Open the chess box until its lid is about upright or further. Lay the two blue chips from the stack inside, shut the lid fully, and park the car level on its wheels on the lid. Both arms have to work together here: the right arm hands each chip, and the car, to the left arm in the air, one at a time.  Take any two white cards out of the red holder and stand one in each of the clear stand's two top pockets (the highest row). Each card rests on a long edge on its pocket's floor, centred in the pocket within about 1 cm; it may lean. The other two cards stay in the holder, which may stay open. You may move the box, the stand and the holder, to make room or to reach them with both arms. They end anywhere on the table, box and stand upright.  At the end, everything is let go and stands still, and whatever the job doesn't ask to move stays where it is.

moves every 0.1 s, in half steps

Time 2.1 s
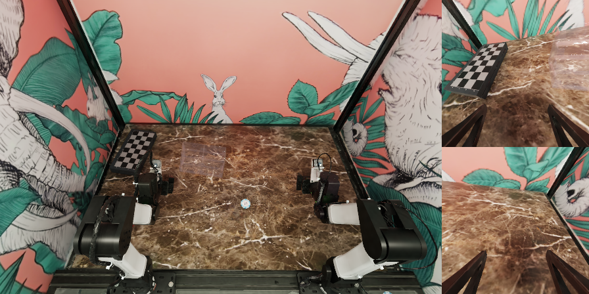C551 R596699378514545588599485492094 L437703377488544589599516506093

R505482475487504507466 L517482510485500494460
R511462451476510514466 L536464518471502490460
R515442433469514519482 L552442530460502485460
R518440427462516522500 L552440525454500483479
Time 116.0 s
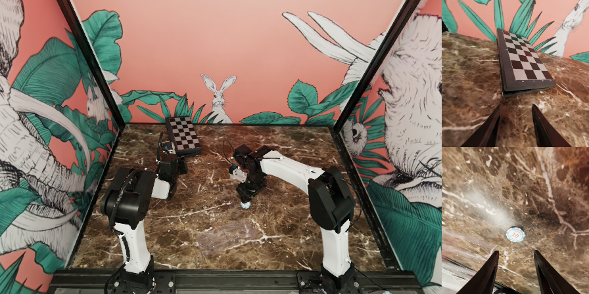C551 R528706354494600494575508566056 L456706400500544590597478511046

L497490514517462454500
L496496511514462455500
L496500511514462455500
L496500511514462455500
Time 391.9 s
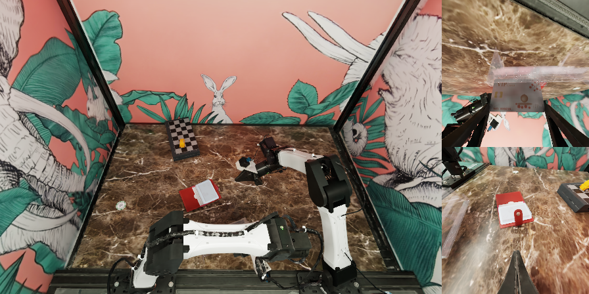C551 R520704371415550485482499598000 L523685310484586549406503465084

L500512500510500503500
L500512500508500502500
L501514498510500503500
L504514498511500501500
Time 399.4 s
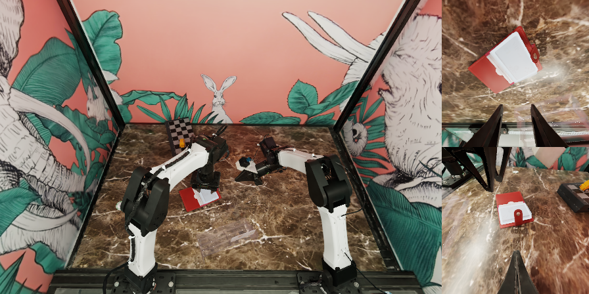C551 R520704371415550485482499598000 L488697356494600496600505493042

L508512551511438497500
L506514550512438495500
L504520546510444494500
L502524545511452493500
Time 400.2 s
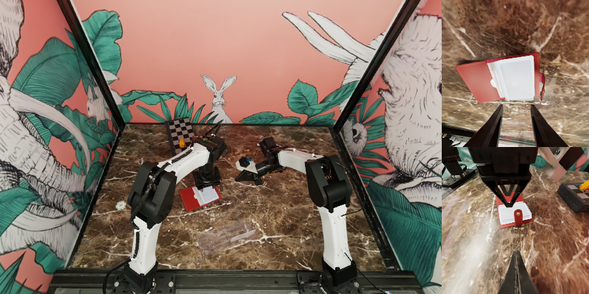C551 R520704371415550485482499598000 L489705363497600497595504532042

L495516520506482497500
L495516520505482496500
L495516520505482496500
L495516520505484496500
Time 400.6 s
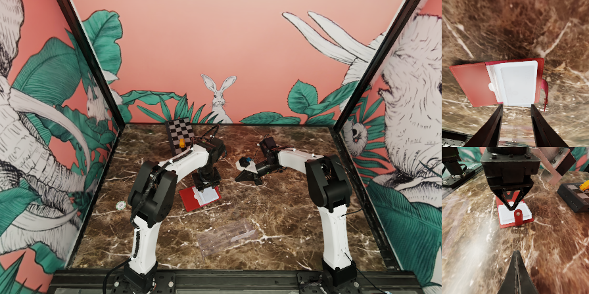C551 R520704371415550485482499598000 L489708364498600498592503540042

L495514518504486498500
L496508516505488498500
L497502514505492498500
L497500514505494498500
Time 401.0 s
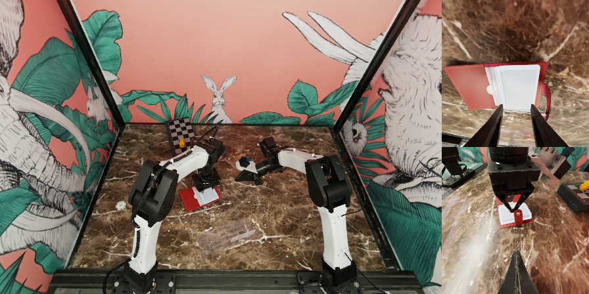C551 R520704371415550485482499598000 L489710364498600498590502543042

L497496514505496498500
L495496513
L496496511
L496496511
L494496510
L494496510
L494496510
L496496511
L495496513
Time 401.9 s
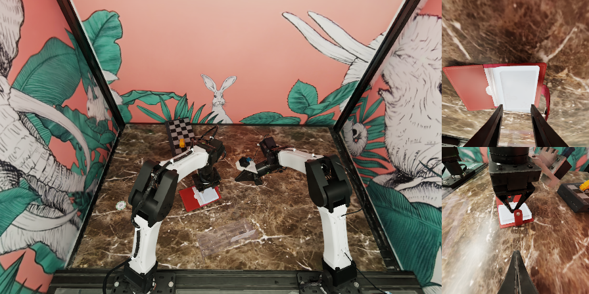C551 R520704371415550485482499598000 L489710365499600498590502544042

L496496511
L494496510
L495496509
L495496509
L495496509
L495496509
L495496509
L496496507
L499496506
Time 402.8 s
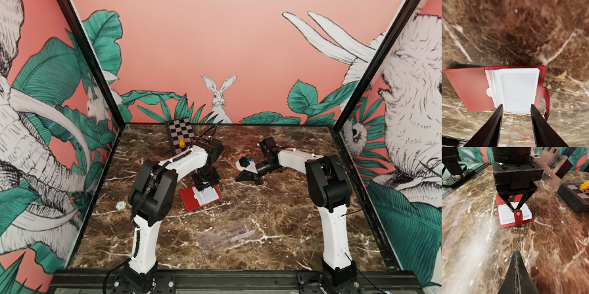C551 R520704371415550485482499598000 L488710366499600499589501545042

L500496504
L498496503
L498496503
L498496503
L500496504
L500496504
L498496503
L498496503
L498496503
L497504501
L497512501
L496516500499500502500
L495516502
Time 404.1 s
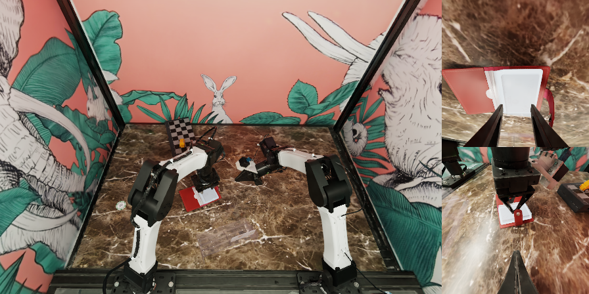C551 R520704371415550485482499598000 L488711365499600499589502545042

L496514502
L497514501
L499510502
L499510502
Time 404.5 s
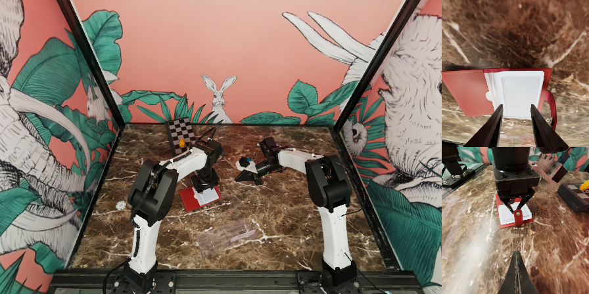C551 R520704371415550485482499598000 L488712365499600499589501545042

L499514502
L499516502
L497518501
L498520499
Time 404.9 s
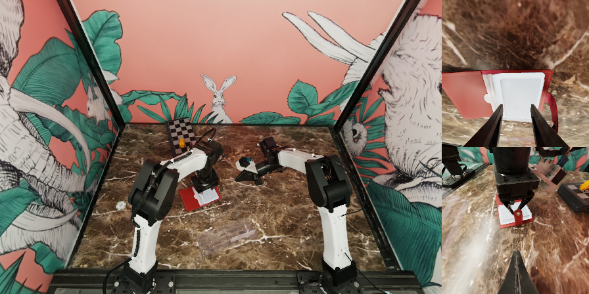C551 R520704371415550485482499598000 L488714365499600499589501545042

L498518499
L499514502
L499512502
L499508502
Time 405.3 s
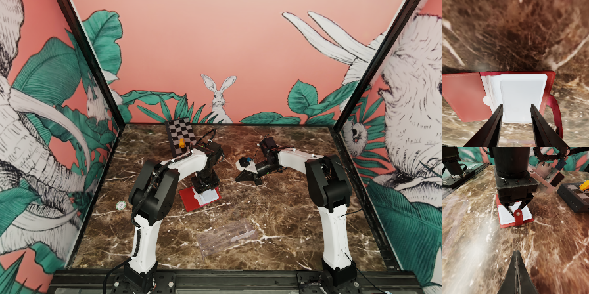C551 R520704371415550485482499598000 L488715365499600499589501545042

L499508502
L499508502
L499508502
L500508500
L498508499
L498508499
L497508501
L499508502
L498508499
L499508502
L500508500
L497508501
L495518493496500502495
L493528484494500503495
L491528483494500503500
L492528482494500503500
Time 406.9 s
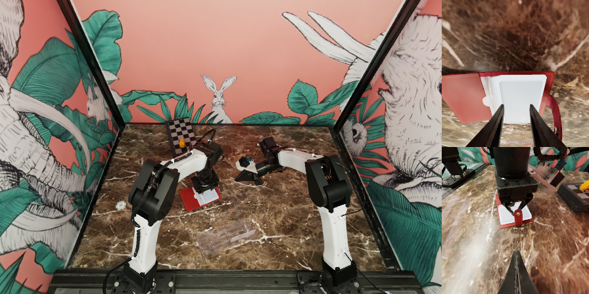C551 R520704371415550485482499598000 L488715365500600500589500545039

L494528483494500503500
L493526484493500505500
L503524490496500500500
L511522497498502496500
L518520501498502495500
L521520503499502493500
L525518505501502494500
L522518506501502494500
L521518507501502494500
L514518503500500496500
L509518500498500499500
L504518498
L501516494496500502500
L503516495
L504516493
L505518496
L505516496
L505516496
L505516496
L506518497
L506516497
L506516497
L505516496
L506516497
L506516497
L506516497
L505516496
L505516496
L500526488497500498500
L493534480496500495500
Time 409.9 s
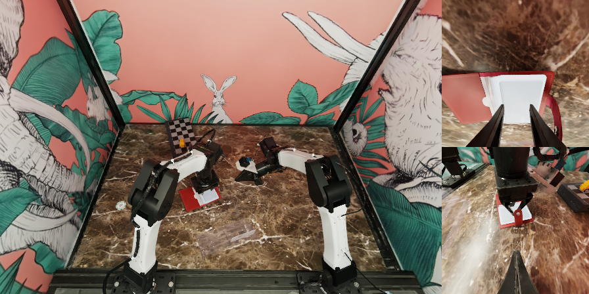C551 R520704371415550485482499598000 L488715365501600501589499545039

L494534478493500496500
L489540475490500497500
L484544471489502499500
L482548467489502499500
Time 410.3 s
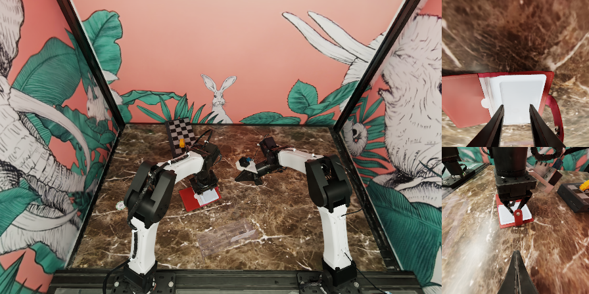C551 R520704371415550485482499598000 L487715365505600503588495546038

L482548467487502502500
L482548467484504505500
L482548467483504506500
L482548467483504506500
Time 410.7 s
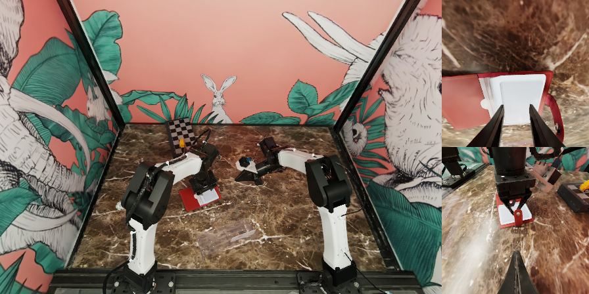C551 R520704371415550485482499598000 L487715365507600504588491547038

L482548467484504507500
L487538474487504507500
L490528481491504504500
L490528481491504504500
L490530481491504504500
L490530481491504504500
L490530481491504504500
L490530481491504504500
L490530481491504504500
L488530480490504506500
L488530480490504506500
L490530481491504504500
L490530481491504504500
L490530481491504504500
L490530481491504504500
L488530480490504506500
L488530480490504506500
L490530481491504504500
L475532472487502511500
L459532463482502515500
L444534452479500520500
L430536445476500526500
L430536445475500527500
L435536445476500526500
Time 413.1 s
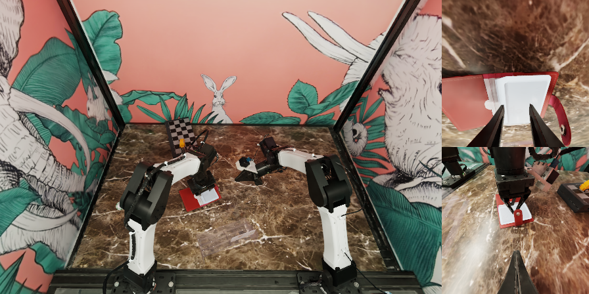C551 R520704371415550485482499598000 L486715365508600504588491547038

L442532449476502526500
L442534449476502526500
L442532449476502526500
L451530456481502521500
L460526461483502518500
L466524467485502514500
L471522470486504513500
L475520475489504512500
L481518478491504508500
L483518481492504507500
L488516484493504505500
L490514485495504504500
L490514485494504506500
L490516485494504506500
L490514485494504506500
L490514485494504506500
L490516485494504506500
L490516485494504506500
L490514485494504506500
L490514485494504506500
L490514485494504506500
L490514485494504506500
L490514485494504506500
L490514485494504506500
L490514485495504504500
L490514485495504504500
L490514485495504504500
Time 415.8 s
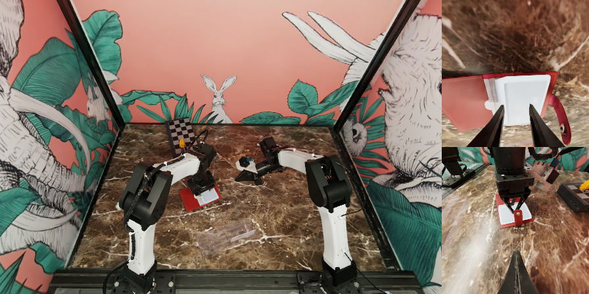C551 R520704371415550485482499598000 L486715365508600504588491546038

L490514485493502505500
L490514485493502505500
L489522482486502517500
L490528481480504528500
L488528481480502528500
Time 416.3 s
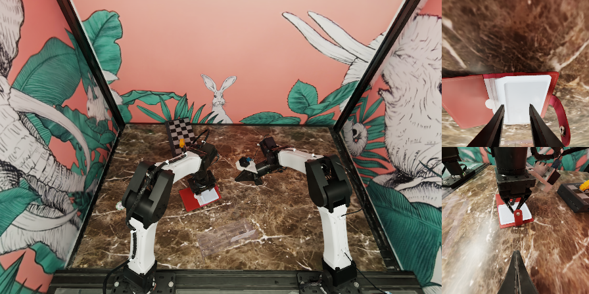C551 R520704371415550485482499598000 L486715365504600501589496546038

L485530482484502523500
L484532479488500516500
L488532481490500513500
L487532483490500513500
L491532483490500513492
